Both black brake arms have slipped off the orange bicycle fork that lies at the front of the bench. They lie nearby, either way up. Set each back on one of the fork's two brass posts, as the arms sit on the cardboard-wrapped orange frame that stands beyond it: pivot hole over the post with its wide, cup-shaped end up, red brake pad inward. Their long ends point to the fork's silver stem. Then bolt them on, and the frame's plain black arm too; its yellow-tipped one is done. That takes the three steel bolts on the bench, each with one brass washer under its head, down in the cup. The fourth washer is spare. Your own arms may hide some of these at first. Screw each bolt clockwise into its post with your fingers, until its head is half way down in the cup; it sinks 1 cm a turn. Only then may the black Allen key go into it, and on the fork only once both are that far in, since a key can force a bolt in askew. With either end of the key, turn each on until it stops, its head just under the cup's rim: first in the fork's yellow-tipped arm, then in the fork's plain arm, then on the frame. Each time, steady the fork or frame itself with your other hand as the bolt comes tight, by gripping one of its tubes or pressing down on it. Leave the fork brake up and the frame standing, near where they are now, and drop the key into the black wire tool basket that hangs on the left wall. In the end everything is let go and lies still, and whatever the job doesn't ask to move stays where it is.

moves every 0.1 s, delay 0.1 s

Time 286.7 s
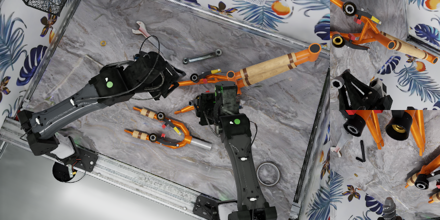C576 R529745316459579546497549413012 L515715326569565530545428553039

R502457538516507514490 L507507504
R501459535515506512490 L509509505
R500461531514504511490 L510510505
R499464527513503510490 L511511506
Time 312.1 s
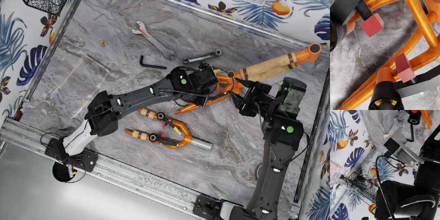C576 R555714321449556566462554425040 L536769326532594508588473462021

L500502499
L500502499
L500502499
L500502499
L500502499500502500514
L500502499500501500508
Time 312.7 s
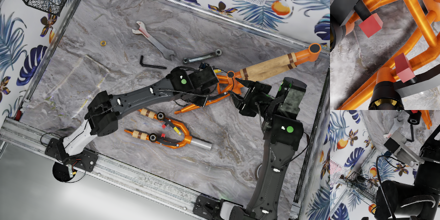C576 R555714321449556566462554425040 L536769326532594508588474460021

L500502499500501500506
hold
hold
hold
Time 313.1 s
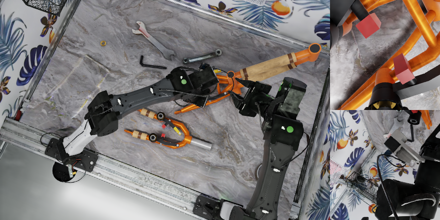C576 R555714321449556566462554425040 L536769326533594508588473460028

hold
L497495500
L496491500
L495482499500500499500
L495474498500500497500
L494469498501499496500
L494464498501499495500
L494454498502499492500
L494445498503499490500
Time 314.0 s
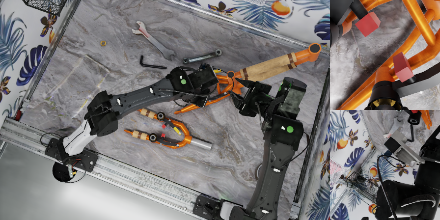C576 R555714321449556566462554425040 L536768326533594508587473459028

L495450499503498491500
L496460499502498492500
L497475500501498495500
L497483500500498497500
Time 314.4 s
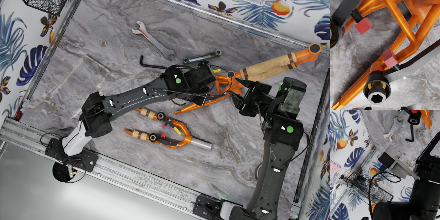C576 R555714321449556566462554425040 L535761326538592509586469459028

L498485500500498497500
L499487500500498498500
L499488501
L500487501
L500487501
L500487501
L500487501
L500487501
L499487501
L500487501
L500487501
L500487501
L500487500
L500487501
L500488501
L499488500
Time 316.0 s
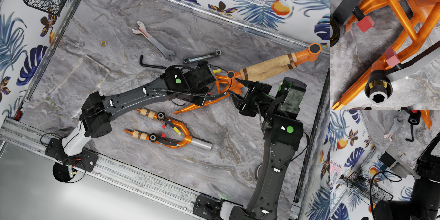C576 R555714321449556566462554425040 L535761325537592509586469459028

L499488501
L499488500
L499489500
L499489501
L499488500
L499489500
L499489501
L499488500
L499489500491479496500
L499488501482458494500
L499489500475442492500
L499489501471433491500
L499491500469429491500
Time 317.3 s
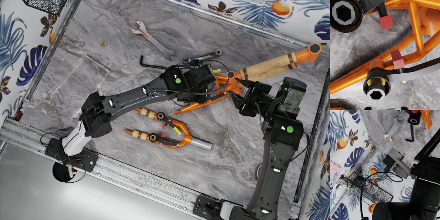C576 R555714321449556566462554425040 L535761326538592509593462497028

L499491500468426491500
L499491500476446493500
L499491500485466495500
L498493500492482498500
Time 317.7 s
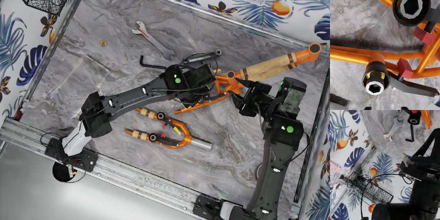C576 R555714321449556566462554425040 L535760326538592509572464559028

L498493500496490499500
L498493500498495499500
L498494500499497500500
L498495500
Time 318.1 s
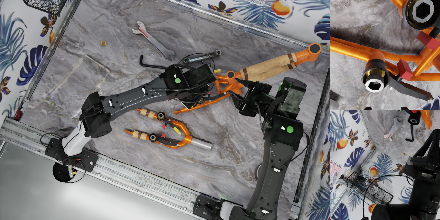C576 R555714321449556566462554425040 L535760326539592509565466568028

L498495500
L498495500
L498495500
L497495500
L497496500
L497496500
L497496500
L497496500
L497496500
L497496500
L497496500
L497499500499499501505
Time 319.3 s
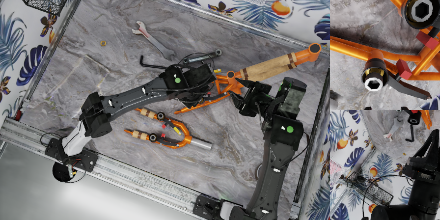C576 R555714321449556566462554425040 L536759326539592509565466568028

L498502500499499501505
L499508501
L500513502499500502500
L500514501
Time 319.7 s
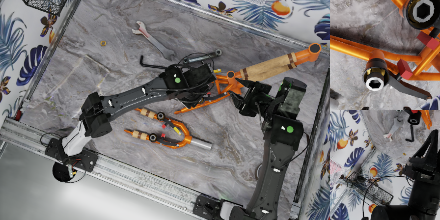C576 R555714321449556566462554425040 L535759326539592509564466568032

L500516501499500503500
L500518502499500503500
L499518501499500503500
L499517501499500503500
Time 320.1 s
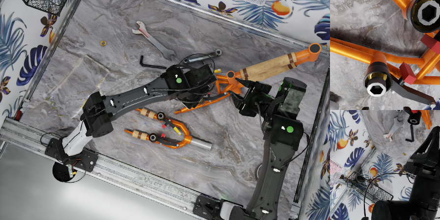C576 R555714321449556566462554425040 L535762326537592509565467569032

L499516501499500503500
L499516501499500503500
L499517501499500503500
L499516501499500503500
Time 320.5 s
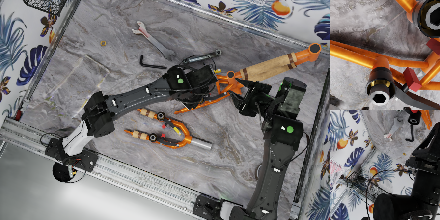C576 R555714321449556566462554425040 L536764326536593508566469569032

L499514501499500503500
L498512501
L498509501
L498507501
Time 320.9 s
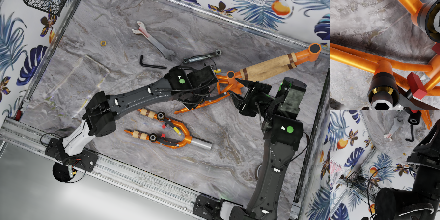C576 R555714321449556566462554425040 L536766326534594508566470569032

L498506501
L498506501
L498506501
L498506501
L498506501
L498506501
L499506501
L498505501
L499503501
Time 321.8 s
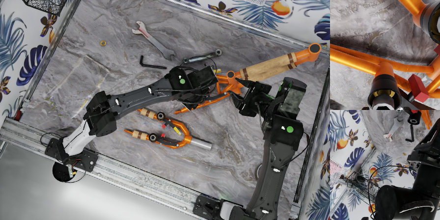C576 R555714321449556566462554425040 L536767326534594507566471569032

L499501501
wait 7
L499500501500500500495
L499500500500500500495
L500500500508521502494
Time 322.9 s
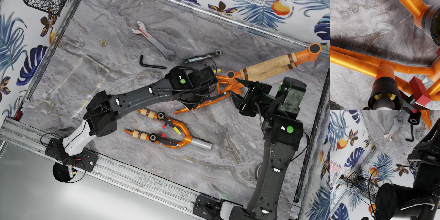C576 R555714321449556566462554425040 L535768326533594507566471569029

L500501500516543504494
L500501499523560505494
L500501500526570506494
L500501500528574506494
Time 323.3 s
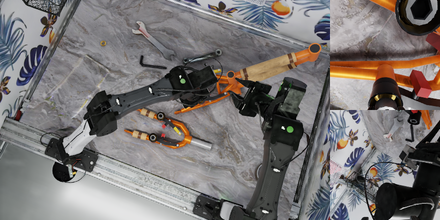C576 R555714321449556566462554425040 L535768326533594507587467537022

L501501500529577506495
L501501500529578506495
L501501500529578506507
L501501500530579506500
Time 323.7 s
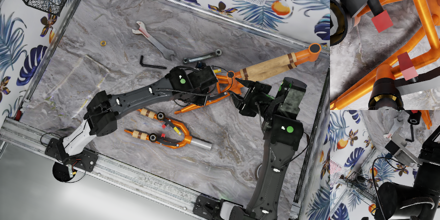C576 R555714321449556566462554425040 L535768326533594507588472462021

L501502500530579506500
L501502500530579506500
L501501500530579506500
L501501500530579506500
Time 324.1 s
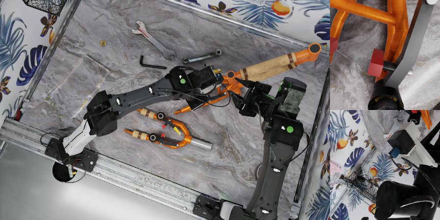C576 R555714321449556566462554425040 L535769326533594507538494408021

L501501500530579506500
L501501500530579506500
L501501499529579506500
L502501499529579506500
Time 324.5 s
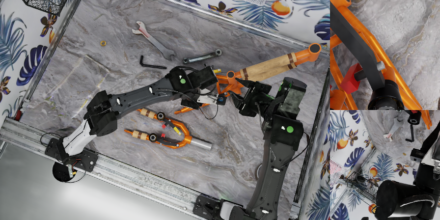C576 R555714321449556566462554425040 L535769326533594507465520409021

L501501500530579506500
L501501500530579506500
L501501500530579506500
L501501500522558505500
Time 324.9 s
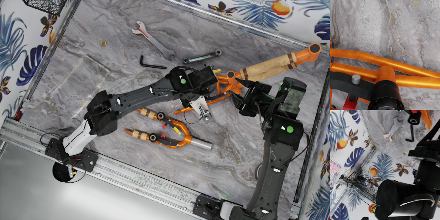C576 R555714321449556566462554425040 L535769326533594508413534465021

L501501499513536503500
L501501499507519502500
L500500499504510501500
L500500499502505501500
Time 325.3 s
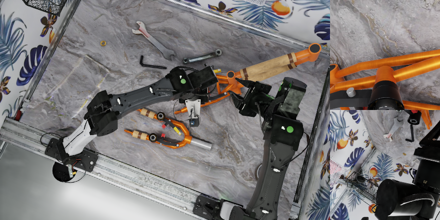C576 R555714321449556566462554425040 L535769326533594508406533504021

L500501499501503500514
L500501499501502500507
L501501499
hold
